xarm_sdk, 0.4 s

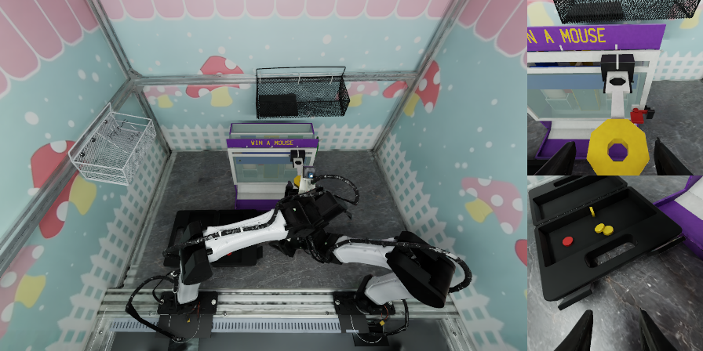R 203 0 71, 28 76 -58, 89 -43 -14, 39. L 300 -81 293, 95 1 -32, 0 -100 -4, 70. Camera -126 37 881, 62 1 -78, 0 -100 -1
right.set_servo_cartesian([203.2, 0.4, 71.5, -166.1, -53.2, 52.7])
right.set_gripper_position(358)
left.set_servo_cartesian([300.1, -81.1, 293.1, -173.4, -71.3, -6.1])
left.set_gripper_position(642)

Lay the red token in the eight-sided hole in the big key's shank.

right.set_servo_cartesian([203.1, 0.5, 71.5, -166.1, -53.2, 52.8])
right.set_gripper_position(348)
left.set_servo_cartesian([249.1, -51.9, 309.5, -182.0, -63.8, -2.4])
left.set_gripper_position(645)
